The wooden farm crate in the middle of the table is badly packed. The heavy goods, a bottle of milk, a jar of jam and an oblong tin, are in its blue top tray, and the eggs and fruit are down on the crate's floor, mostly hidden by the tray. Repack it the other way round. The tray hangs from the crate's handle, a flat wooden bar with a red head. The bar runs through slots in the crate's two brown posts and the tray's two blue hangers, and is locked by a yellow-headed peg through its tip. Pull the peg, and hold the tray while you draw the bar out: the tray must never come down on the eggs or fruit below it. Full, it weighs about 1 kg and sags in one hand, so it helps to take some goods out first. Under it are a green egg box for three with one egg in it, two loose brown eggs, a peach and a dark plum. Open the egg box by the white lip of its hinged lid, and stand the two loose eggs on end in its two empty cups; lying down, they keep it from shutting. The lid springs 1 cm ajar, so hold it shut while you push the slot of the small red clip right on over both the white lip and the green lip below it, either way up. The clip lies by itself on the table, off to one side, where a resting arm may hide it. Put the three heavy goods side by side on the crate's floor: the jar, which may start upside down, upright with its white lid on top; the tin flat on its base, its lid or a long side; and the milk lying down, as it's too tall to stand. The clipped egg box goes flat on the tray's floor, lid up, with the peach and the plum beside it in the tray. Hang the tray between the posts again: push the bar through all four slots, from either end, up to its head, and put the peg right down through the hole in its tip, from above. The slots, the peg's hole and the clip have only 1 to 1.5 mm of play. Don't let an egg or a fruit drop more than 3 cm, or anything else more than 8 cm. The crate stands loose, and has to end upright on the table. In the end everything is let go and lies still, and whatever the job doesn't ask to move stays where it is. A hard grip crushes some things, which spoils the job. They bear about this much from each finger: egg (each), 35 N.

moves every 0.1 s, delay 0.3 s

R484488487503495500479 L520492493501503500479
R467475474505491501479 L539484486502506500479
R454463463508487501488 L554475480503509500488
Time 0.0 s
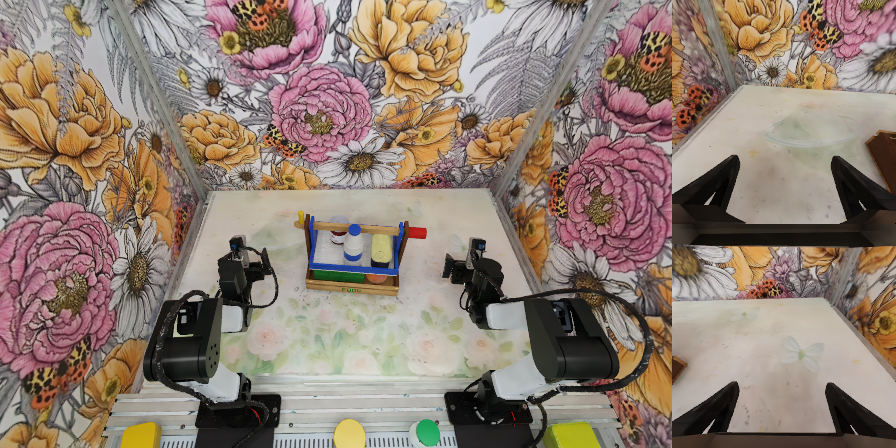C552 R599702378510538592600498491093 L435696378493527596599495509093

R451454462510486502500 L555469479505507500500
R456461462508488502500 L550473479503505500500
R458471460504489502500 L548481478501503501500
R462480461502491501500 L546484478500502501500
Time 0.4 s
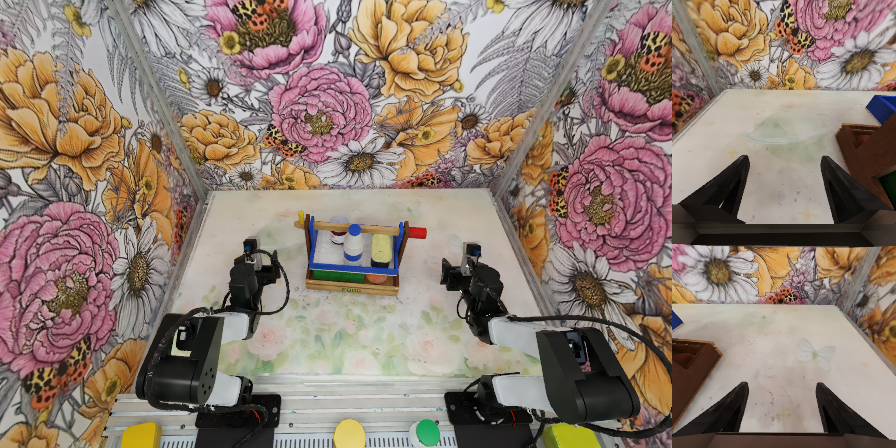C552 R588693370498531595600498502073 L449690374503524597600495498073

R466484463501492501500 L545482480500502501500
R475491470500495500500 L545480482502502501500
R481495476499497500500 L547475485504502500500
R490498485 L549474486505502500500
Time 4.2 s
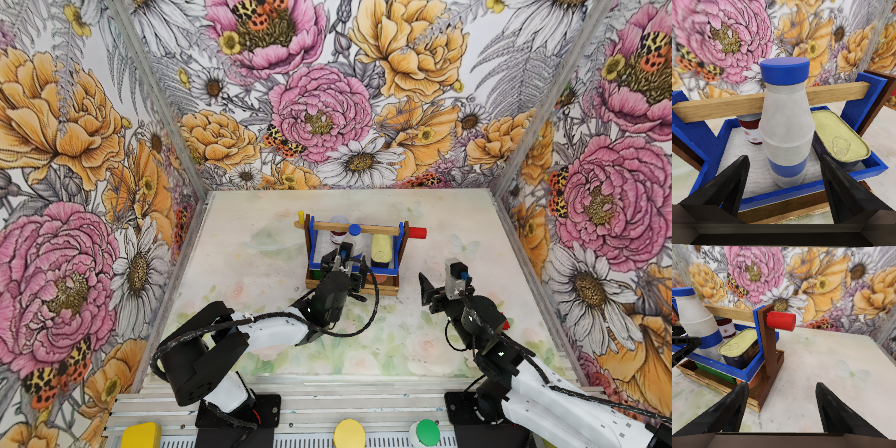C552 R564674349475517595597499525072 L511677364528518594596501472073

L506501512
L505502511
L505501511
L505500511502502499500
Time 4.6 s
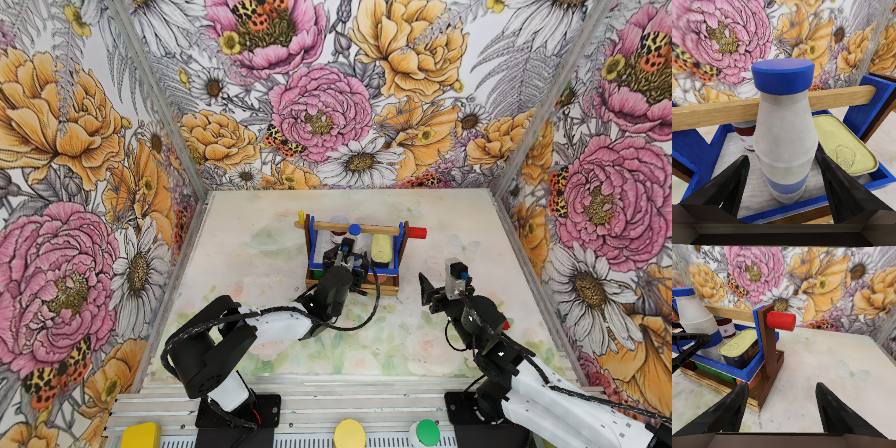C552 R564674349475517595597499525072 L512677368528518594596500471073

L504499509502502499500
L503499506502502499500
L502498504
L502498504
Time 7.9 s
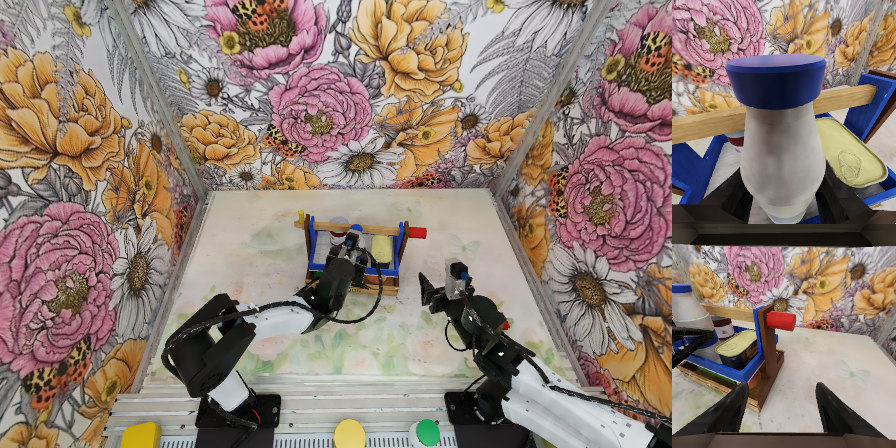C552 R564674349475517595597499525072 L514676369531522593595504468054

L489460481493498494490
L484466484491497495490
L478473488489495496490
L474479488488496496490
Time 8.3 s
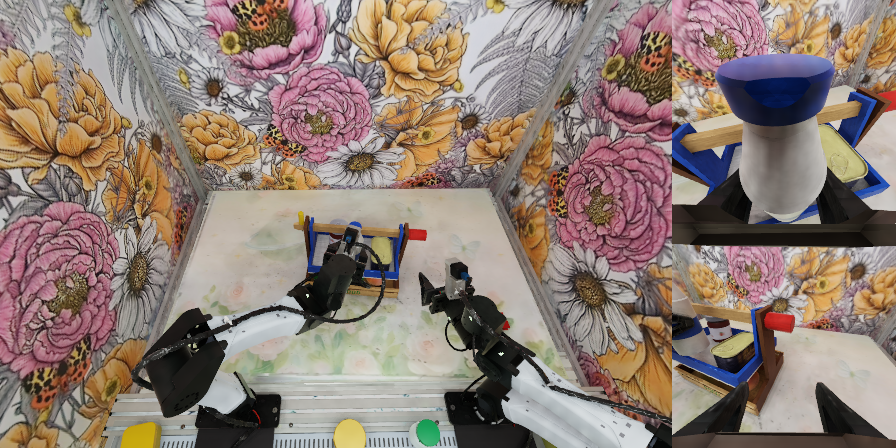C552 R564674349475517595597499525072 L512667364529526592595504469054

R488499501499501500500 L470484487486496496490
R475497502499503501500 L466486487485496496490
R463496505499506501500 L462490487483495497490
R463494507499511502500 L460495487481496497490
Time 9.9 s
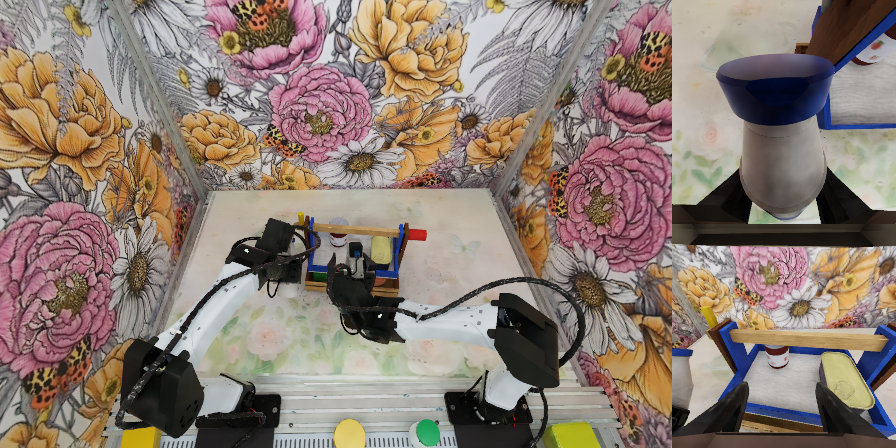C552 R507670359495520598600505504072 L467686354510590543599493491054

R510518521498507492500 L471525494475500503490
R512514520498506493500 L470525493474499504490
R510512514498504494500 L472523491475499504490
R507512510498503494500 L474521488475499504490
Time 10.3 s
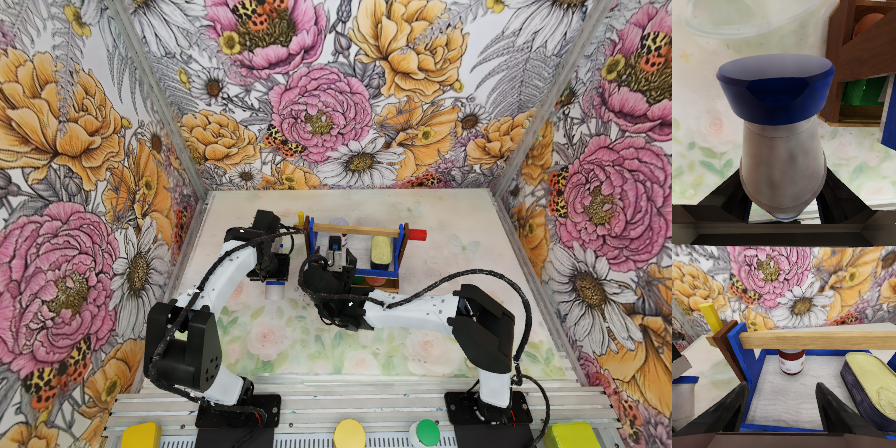C552 R499673365502521598600505497072 L457696356507598520600494496054

R506512505498502494500 L477516486478499503490
R506512503498502494500 L480512483480499503490
R506511503498502494500 L485506480483499503490
R506511503498501494500 L488500480485500503490
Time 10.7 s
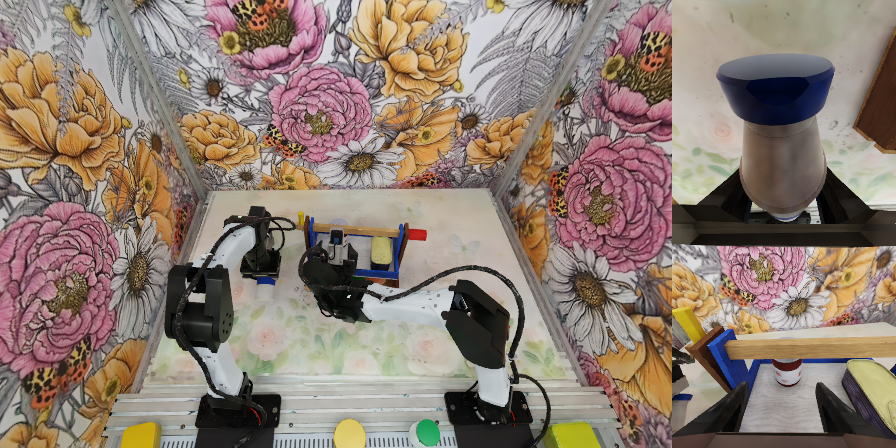C552 R500674370505521598600505493072 L449707360503600501600497500054

R506511503498502494500 L492495479488500502490
R506511502498501495500 L494492479490500502490
R505509501498501495500 L495491479490499502490
R504506500499501496500 L496491479490499502490
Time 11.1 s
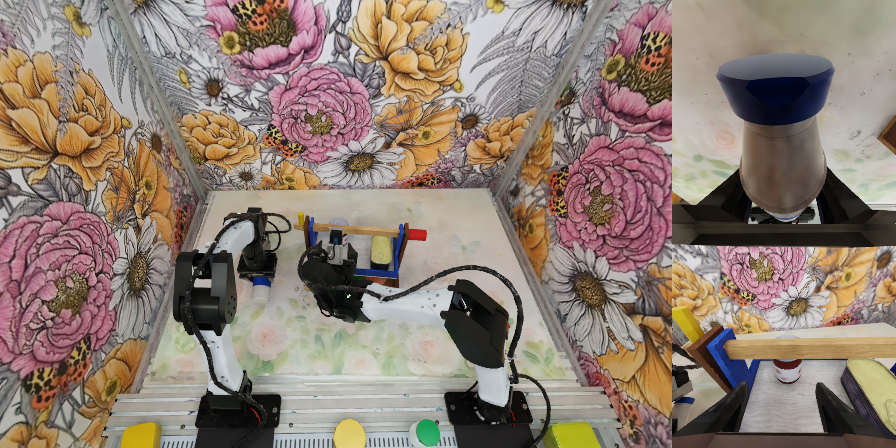C552 R500674370505521598600505493072 L445712361502600492600498501054

R503504499 L496491479490499502490
R502503499 L496492479491499502490
R502502499 L496493479491499501490
R502502499 L497494481492500501490
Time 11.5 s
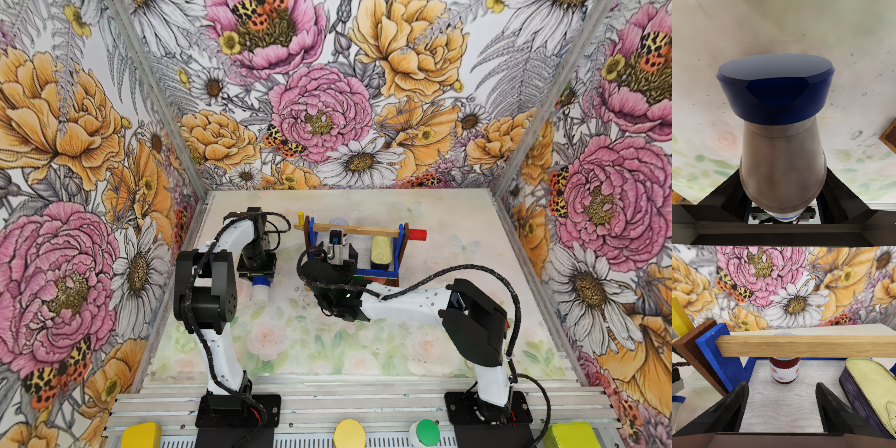C552 R501676371507522597600501493072 L445712361502600491600498501054

R502501499 L498495484493500501490
L499495488495500501490
L500496492
L500498495
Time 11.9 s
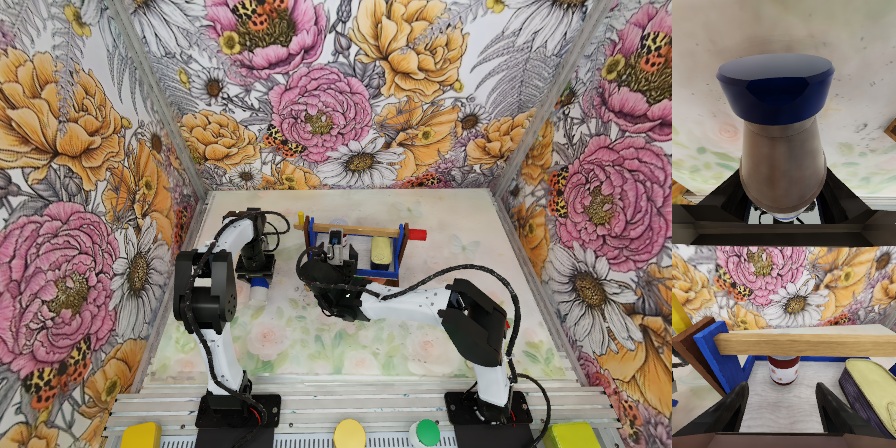C552 R501676370507523597600500493072 L444711358501599487600499501054

L501498498
hold
hold
hold
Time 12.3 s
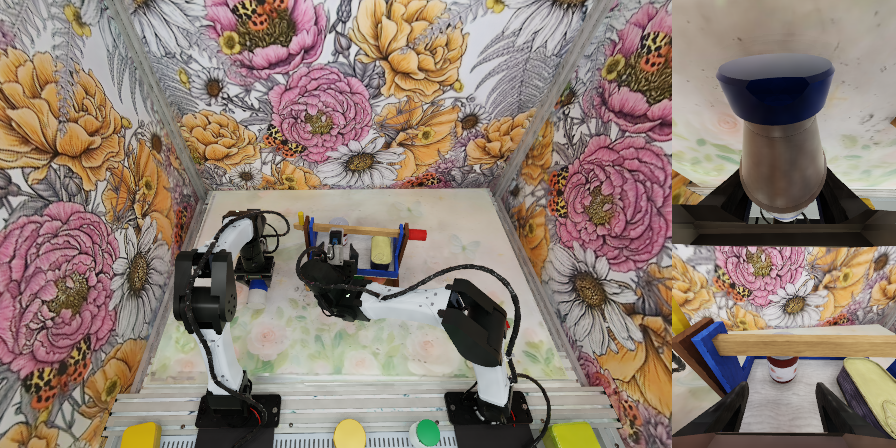C552 R502676370508522597600500492072 L444711356500598483600500501054

hold
hold
hold
hold
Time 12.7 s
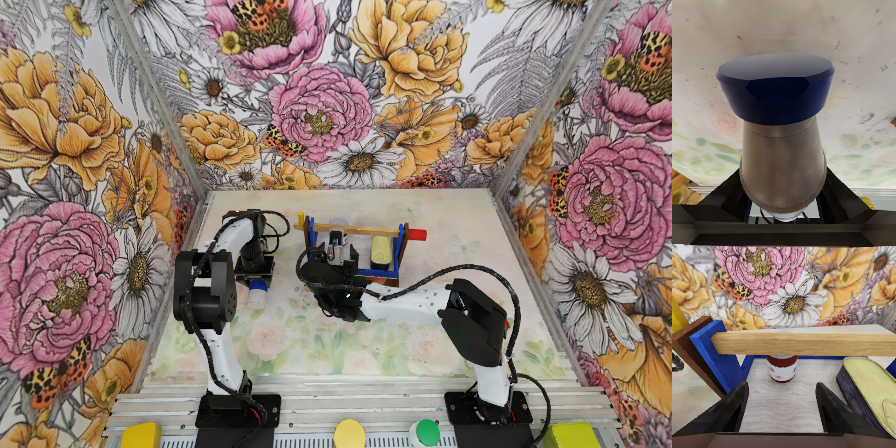C552 R502676370508522597600499492072 L444710355500598482600500501054

hold
hold
hold
hold
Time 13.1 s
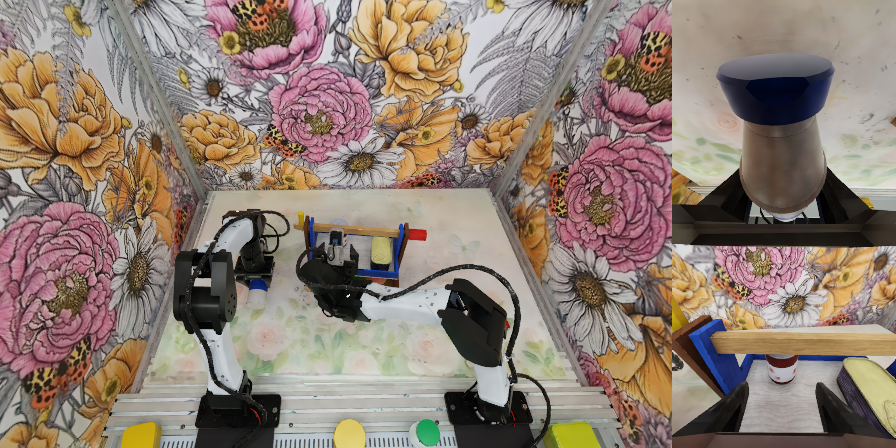C552 R502677370508522597600499492072 L444710355500598482600500501054

hold
hold
hold
hold
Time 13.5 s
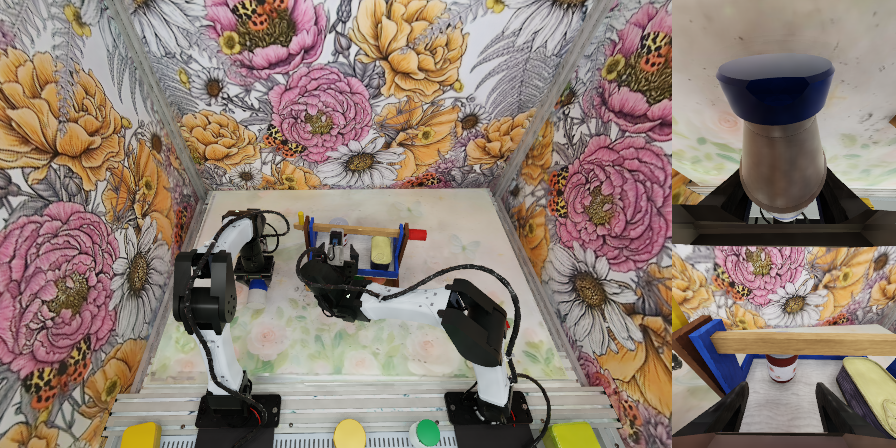C552 R502677370508522597600499492072 L444710355500599483600500501054

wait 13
R500503508 L500509501
R500506516499500501500 L500517501
R499509522 L500522500
R498511525 L500524498
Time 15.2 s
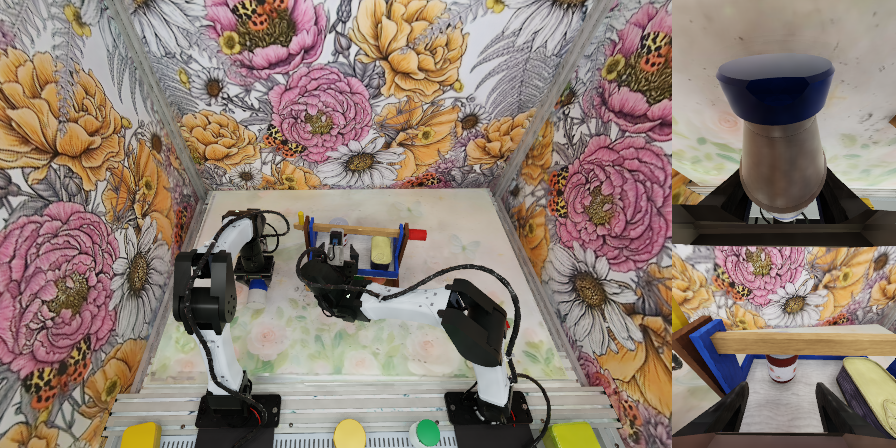C552 R502676370508522597600499492072 L444710355500599483600500501054

R495507525 L500521498
R492500525500497502500 L500519498
R491495524501496503500 L500517497
R491495522501497504500 L500516495496500500490
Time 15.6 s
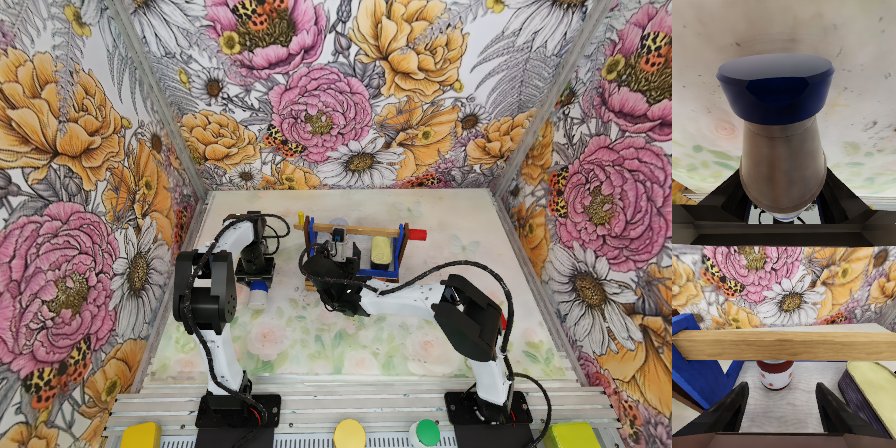C552 R504681376511523597599497489072 L444713356500599485600500501054

R491495519501497503500 L500515494496500500490
R490494514501497503500 L500514494496500500490
R490494512501497503500 L500514494495500500490
R491494512501497503500 L500513494496500500490
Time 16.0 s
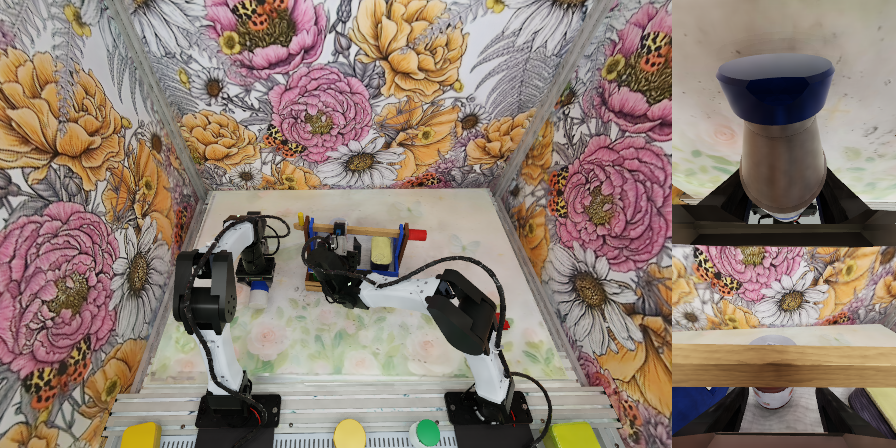C552 R505683382511524596599497490072 L444714357500599487600500501054

R491494514501497504500 L500511495496500500490
R492495515501498503500 L500507496
R493495515501498503500 L500503499
R492494511501498503500
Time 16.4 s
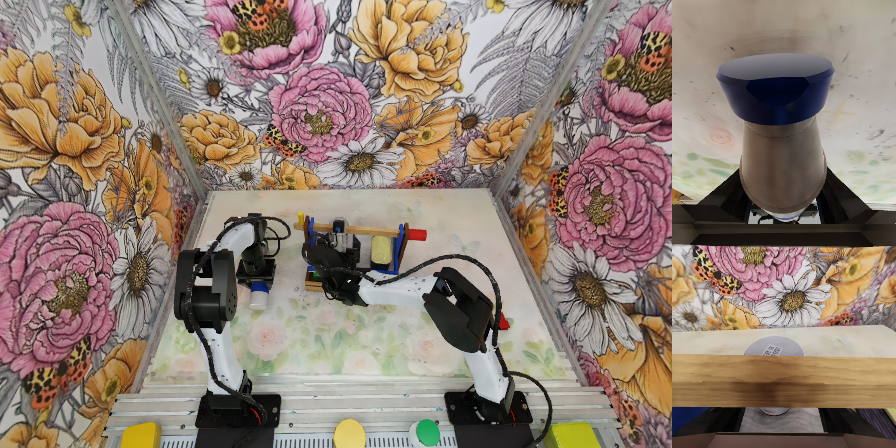C552 R504683384510524597599497490072 L444716356500599485600500501054

R492493508501498503500
R492492506501498503500
R492493506501498503500
R492493505501498503500
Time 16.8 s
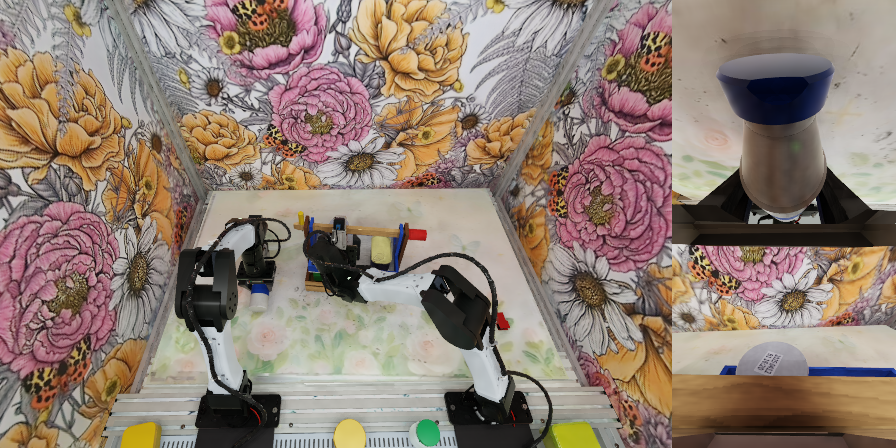C552 R505684387510524597599497490072 L444717356500599484600500501054

R492493505501498503500
R494494505501498503500
R496496503
R498499502
hold
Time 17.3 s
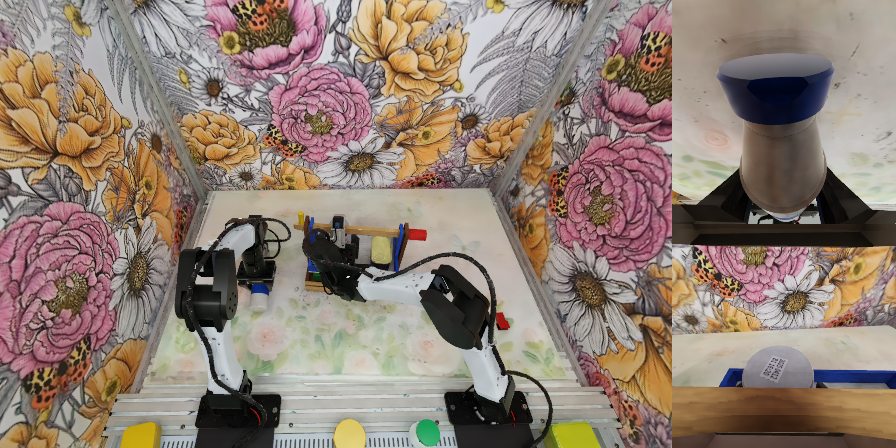C552 R503683388509524597600499491072 L444717356500599484600500501054

hold
hold
hold
hold
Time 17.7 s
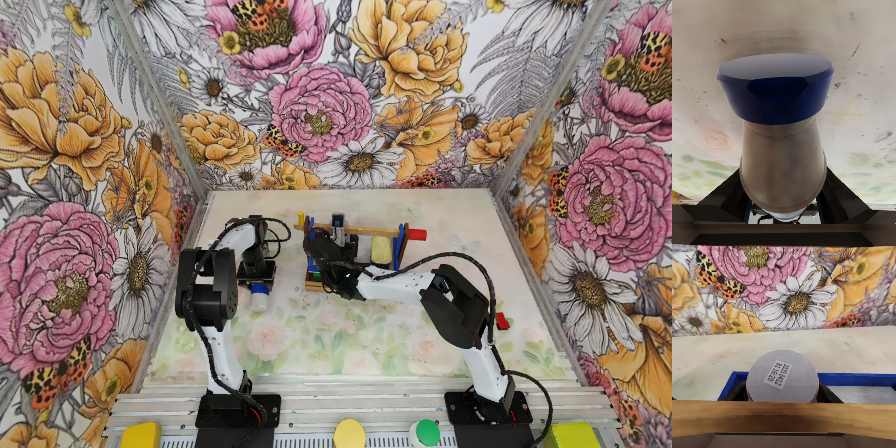C552 R503683388508524597600500492072 L444717356500599484600500501054

R500499500500500500491 L500500499500500499517
R500499500500500500491 L500500499500500499517
R500500500500500500482 L500500500500500500513
R501500500500500499482
R500500499500500499482
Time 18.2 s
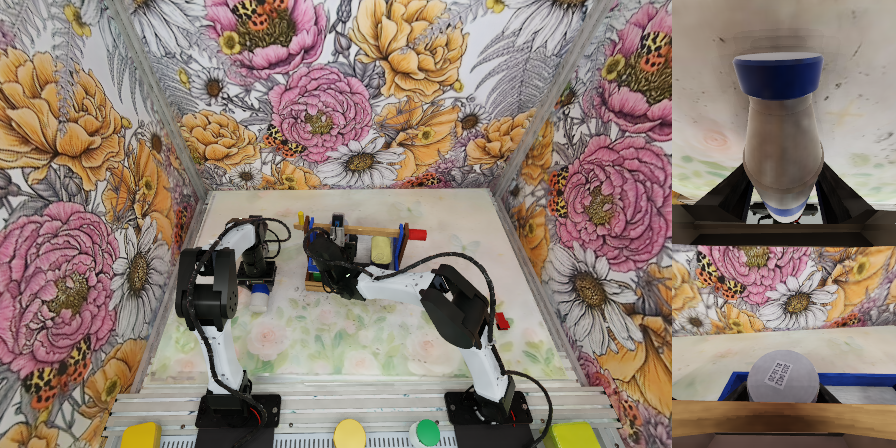C552 R502683388507524597600500492068 L444717356500599483600500501057

R500500499500500499483
R500500499500500500491
R500500499500500500491
R500500499500500500491
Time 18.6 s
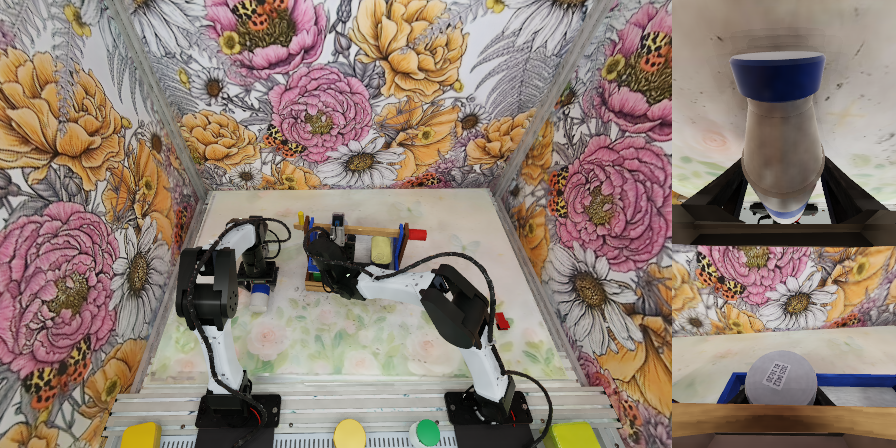C552 R503682389508523597600500492057 L444718356500599483600500501069

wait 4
R500499495
R498497490501500500490
R499495486502500500490
R500494483503500500490
R500494477504500500490 L500481500
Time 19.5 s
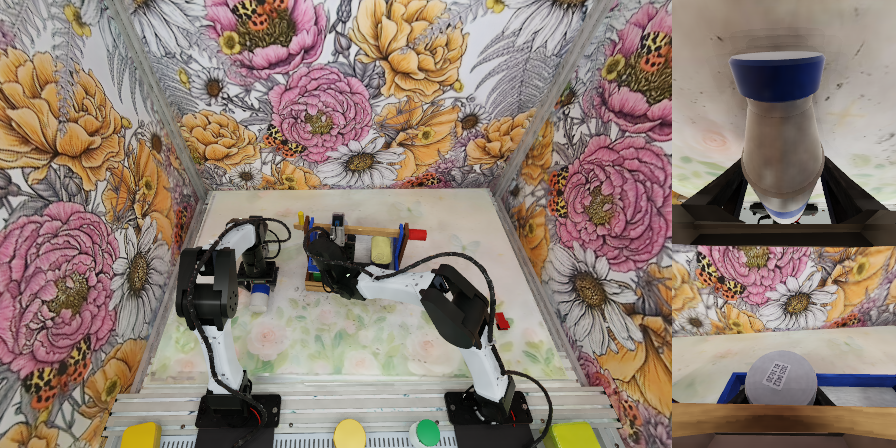C552 R503682389508523597600500492057 L444718356500599483600500501069

R500494473504499500490 L501463500
R501494470505499500490 L505448502509501499491
R501494469505499499490 L508440505517501499491
R501495469504500499490 L513442504522502498482
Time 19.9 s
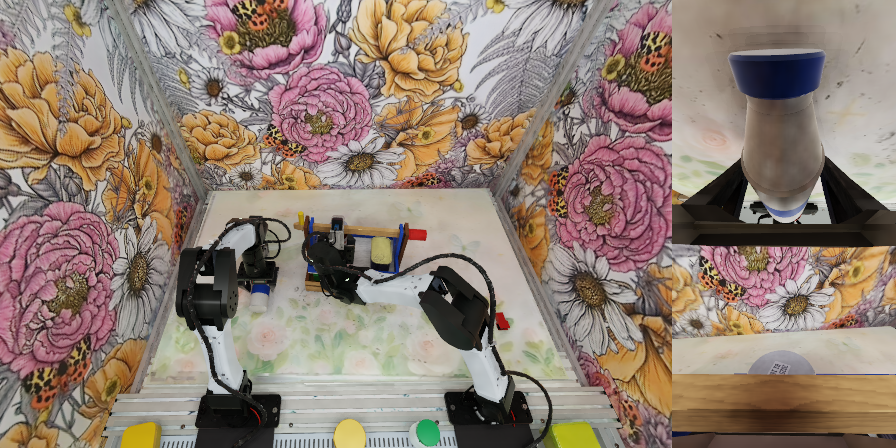C552 R502682386508520598600501491057 L444717355500598482600500501069

R501495467504501499490 L519450505523502498482
R501495467504501499490 L522460506523501498482
R500495466504501499490 L523465510524500498487
R500495469504501500490 L523464514526500498493
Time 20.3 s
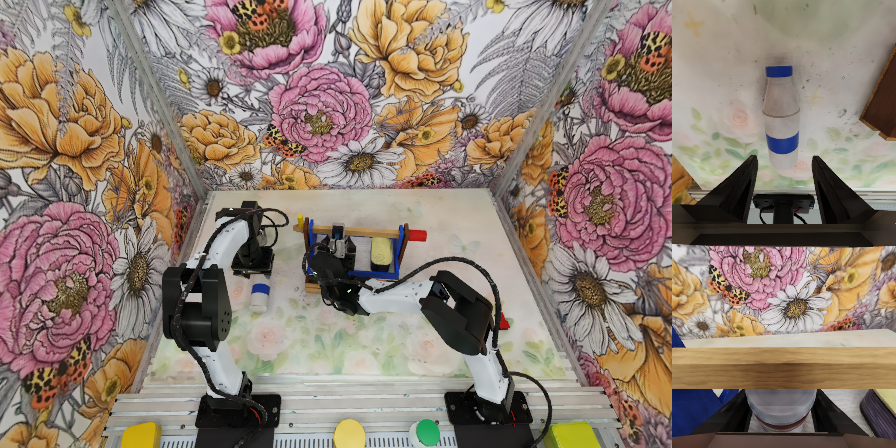C552 R502682381507516598600501492057 L445698358501600501600499499051

R501495472504501501490 L523461518529500498500
R502491477503500501490 L522461520530499498500
R502488480 L521460521531498498500
R504477482 L520460522532498498500
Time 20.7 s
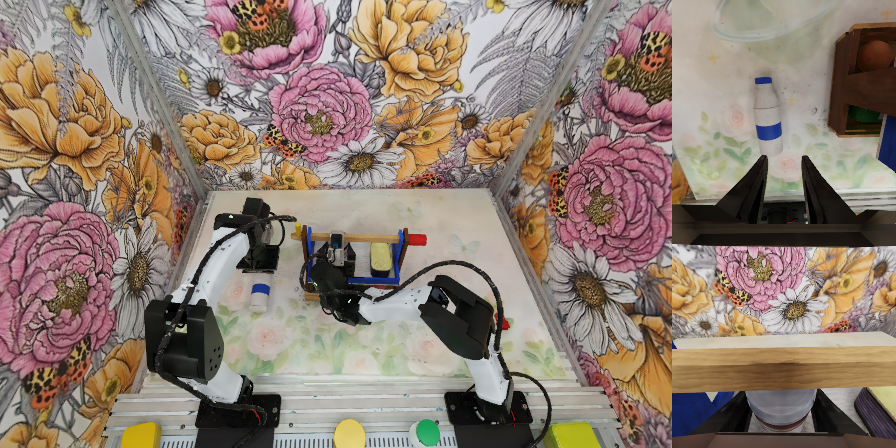C552 R502681375508512599600499492057 L453687357503598521600498495035

R506467484502501502490 L520459523533498498500
R508461480503501502490 L520457524533497498500
R510457477503501502490 L521454526534497497500
R518456468503502503490 L521452526535497497500
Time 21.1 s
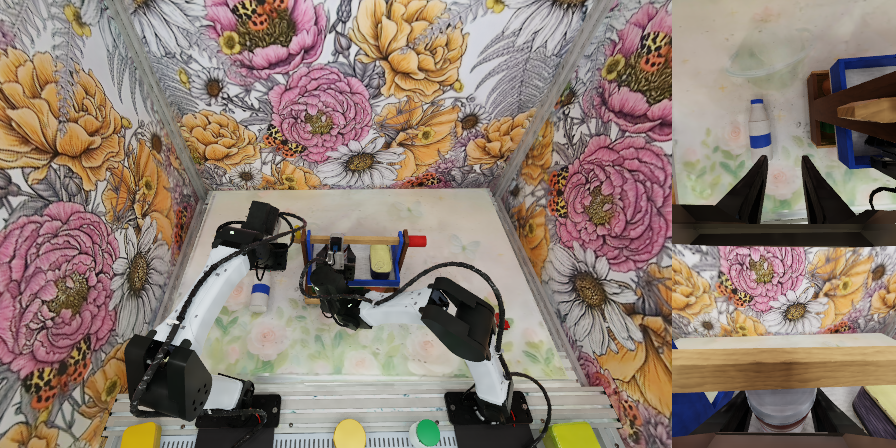C552 R502681373507511599600498493057 L461677358505589545600498492035

R527450462505502506490 L521451525536497496500
R544441461506503509490 L519450524535497496500
R558433463508505512490 L518448524534496495500
R572429473508507515490 L514451522531496495500
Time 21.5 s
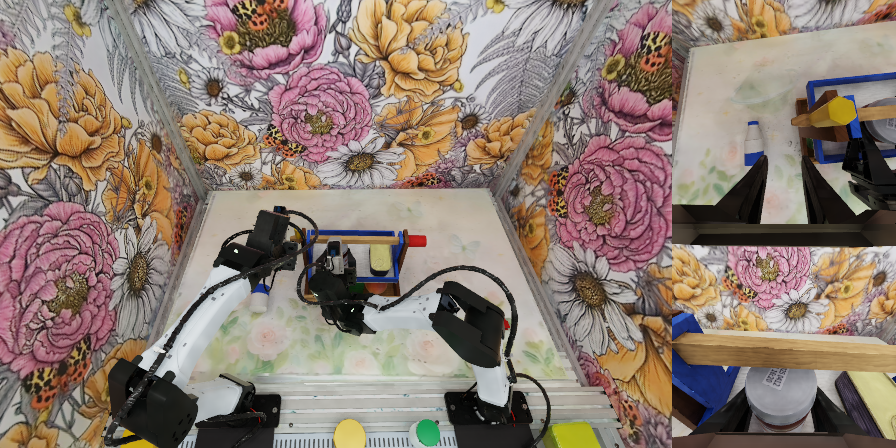C552 R503679367504514599599490497057 L468668361507575566599500489035

R579440480507507514490 L512454520528496495500
R581466486504505508490 L508461517523496495500
R579487489502504502490 L506464514520497495500
R575498493 L503470512516497496500
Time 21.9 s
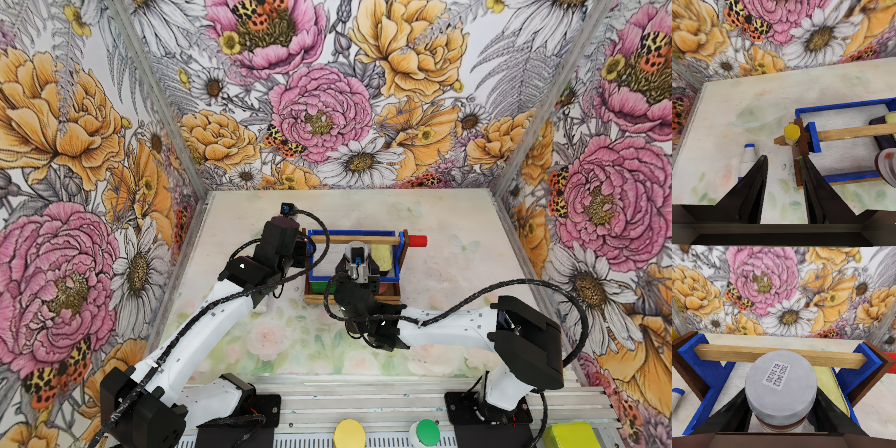C552 R514668356501512599600494500057 L473661363509559580599502488035

R570499495502498500490 L501474509513498496500
R566500499503497502490 L501477508511498497500
R561501502504495502490 L501479507510498497500
R550502507505494502490 L501480507509498497500
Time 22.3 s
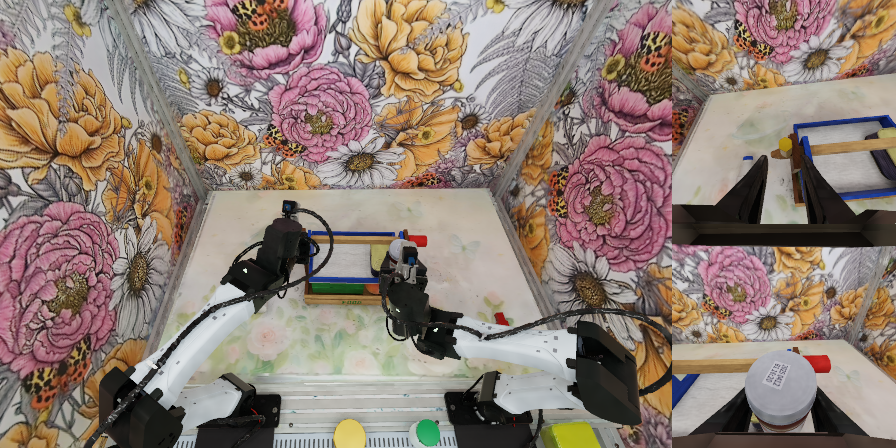C552 R543661353507509599600498493057 L475657366508549587599502490035

R540503511506492501490 L502480507509499497500
R529503516507491502490 L502482506508499497500
R522500518509489503490 L502485505507499497500
R514495521511488505490 L501489503505499497500
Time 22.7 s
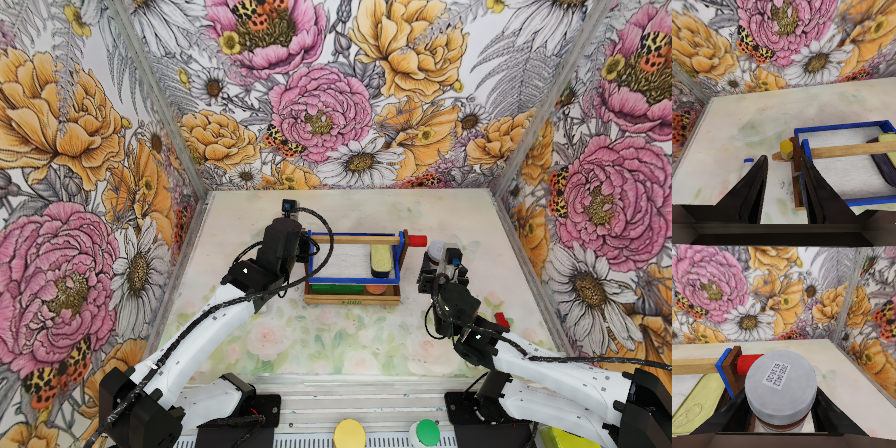C552 R567664355510509599599497490057 L475655366507547588600502490035

R509492524513488505490 L501493502503500498500
R503491527515488505490 L501498501
R500488528517488506490
R498489530517488506490 L500502500
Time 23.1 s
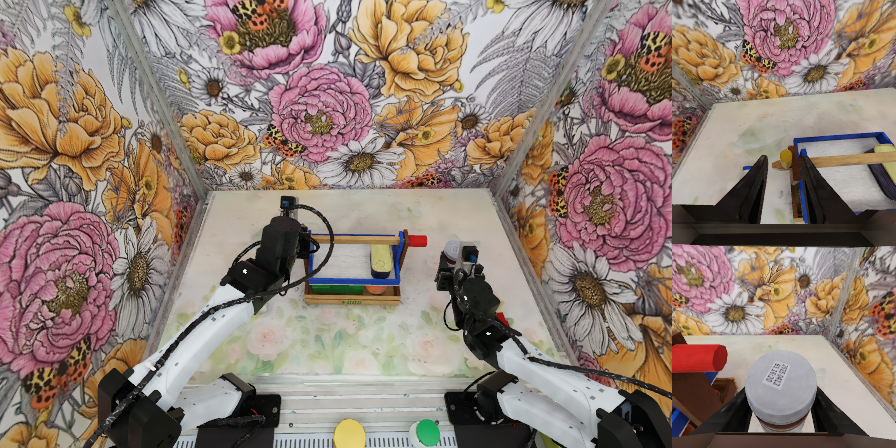C552 R580673361509512599599494491057 L475651368508541591600500491035

R496489532517487506490 L500503500
R492496532515487506490 L500503500
R486500533514487506490 L500503500
R482497530513487506490 L500503500
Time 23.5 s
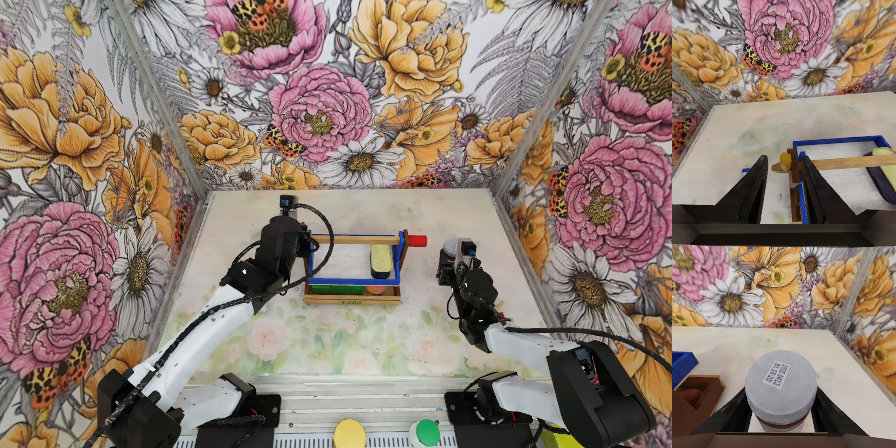C552 R584684371504517598600495497057 L476650368508540591600500492035

R481492529513488505490 L501502500
R484487525514490505490 L501502499
R486490522513491505490
R490490517513493504490
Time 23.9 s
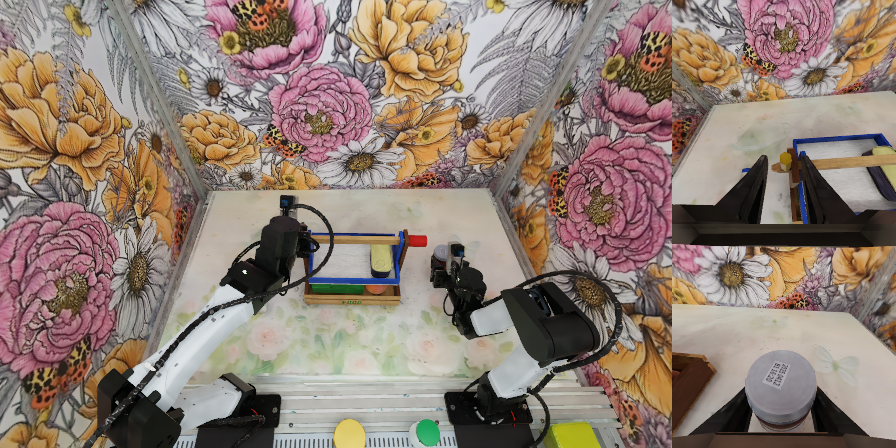C552 R582703378494527596600496507057 L476651368508540591600500492035

R492489513513495504490
R494492507511497503490
R496496504509498503490
R496498502505498502490
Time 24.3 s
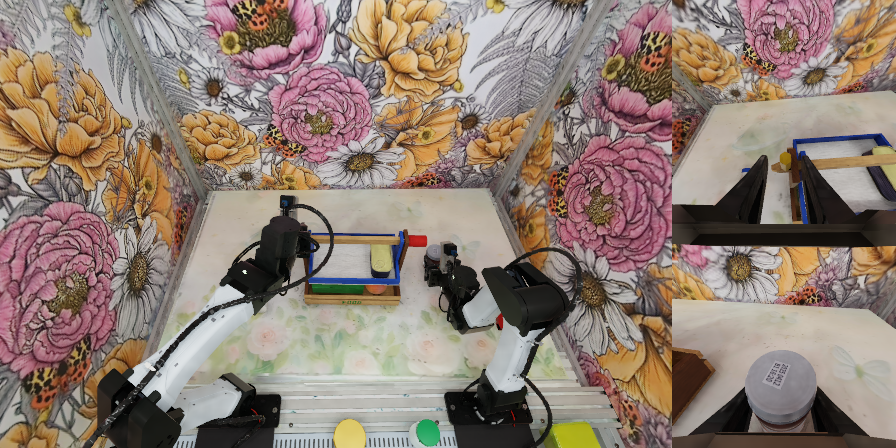C552 R579709383488526596599499513057 L476651368508540591600500491035

R496499501502498502490
R497499500
R497499500
R497499500
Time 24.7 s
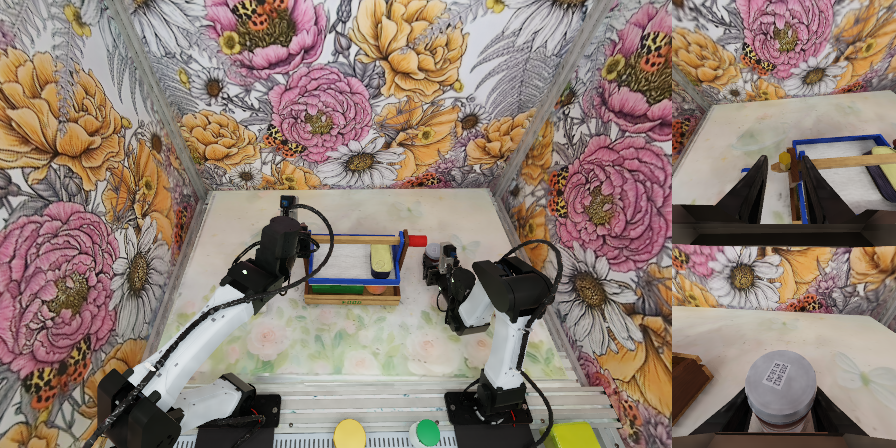C552 R579709385487519597599499514057 L476651368508540591600500491035

R497499500
R497499500
R497499500
R497499500
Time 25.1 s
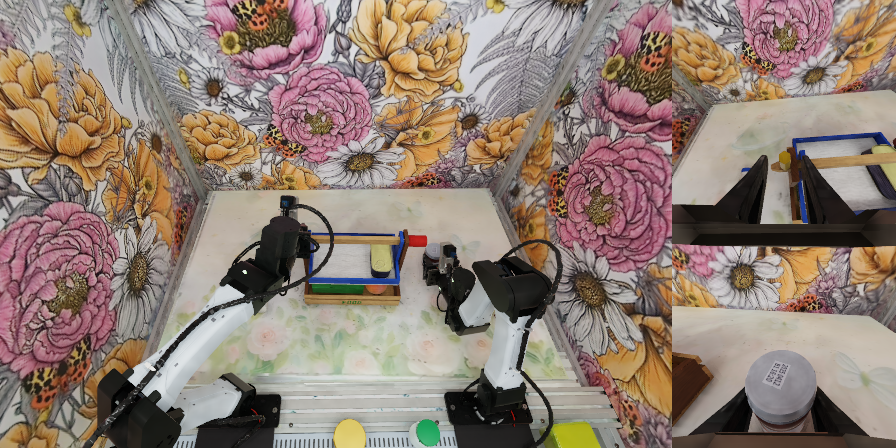C552 R579709385487519597599499514057 L476651368508540591600500491035

hold
hold
hold
hold
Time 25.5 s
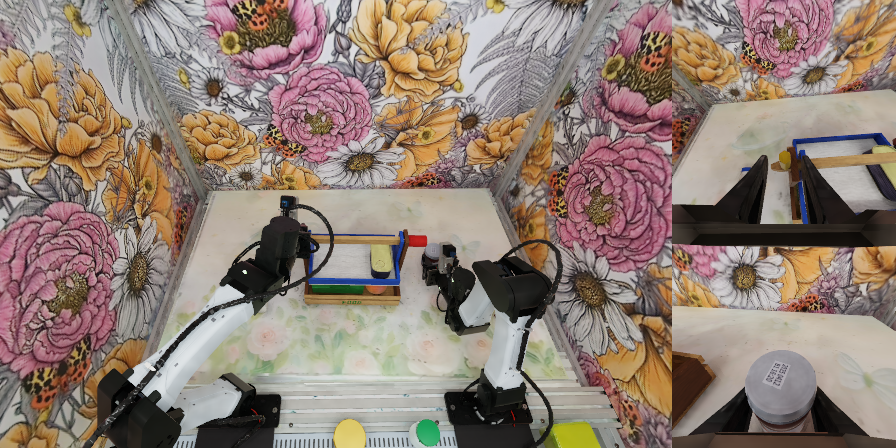C552 R578709385485519597599500515057 L476651368508541591600500491035

hold
hold
hold
hold
hold
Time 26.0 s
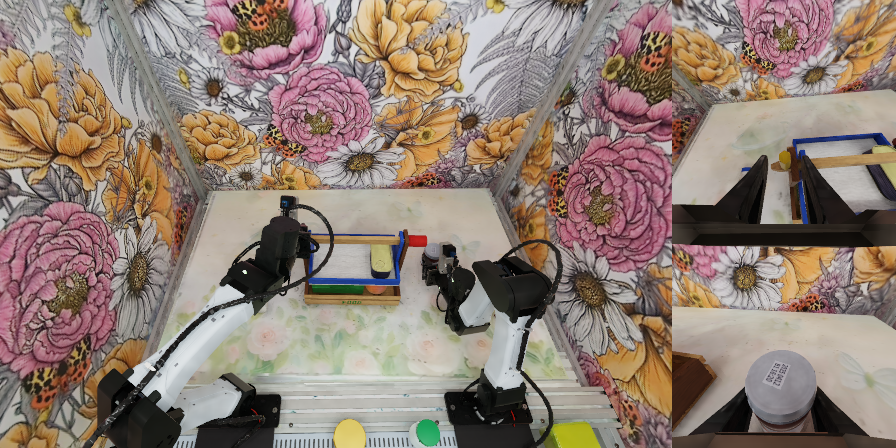C552 R578709385485519597599500515057 L476651368508541591600500491035

hold
hold
hold
hold
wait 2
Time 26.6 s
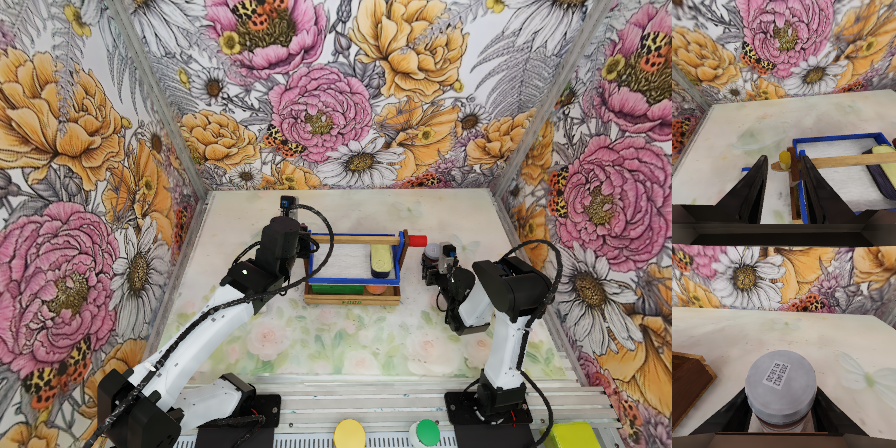C552 R578709385485519597599501515057 L476651368508541591600500491035

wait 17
R501499500500500500520
R501499500500500500520
R500500500500500500514
hold
hold
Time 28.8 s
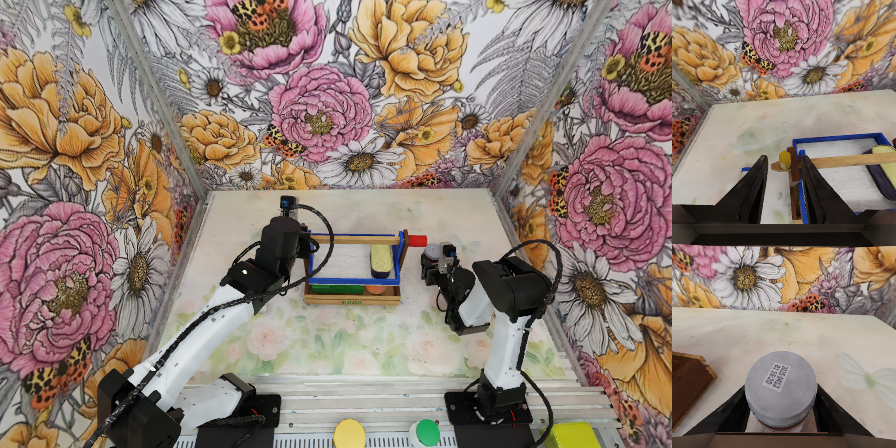C552 R578709385485519597599501516069 L476651368508541591600500491035

hold
R502491486
R503480473
R501477467497500499514
R499479470495500499514
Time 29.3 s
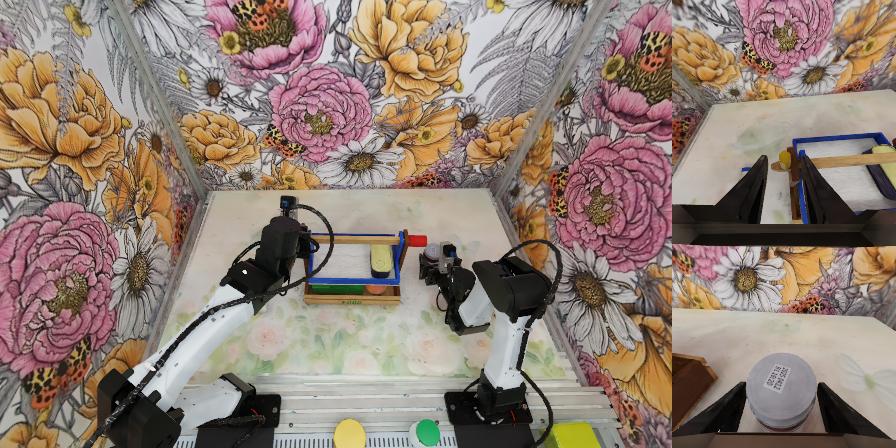C552 R578708385485518597599501516075 L476651368508541591600500491035

R497493476490500498508
R496508476485501498500
R497515474482502497500
R498518472481502497500
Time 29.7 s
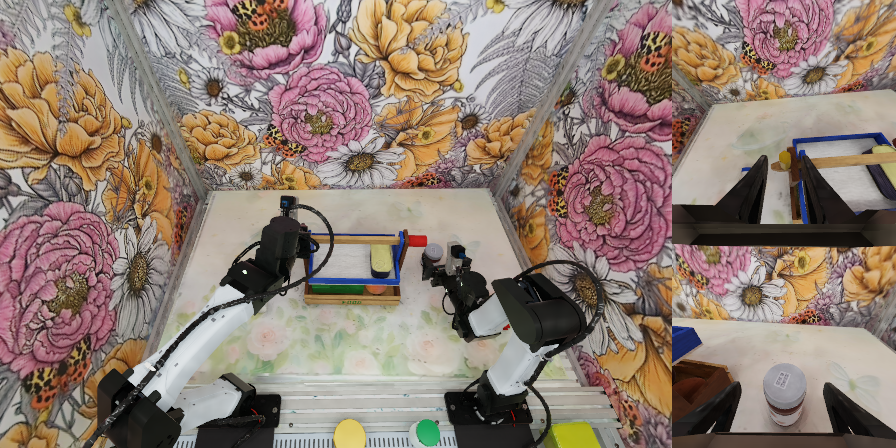C552 R578696378483513598599501517089 L476651368508541591600500491035

R498519470481502497500
R498520468481503497500
R495523465481503497500
R494524462481503497500
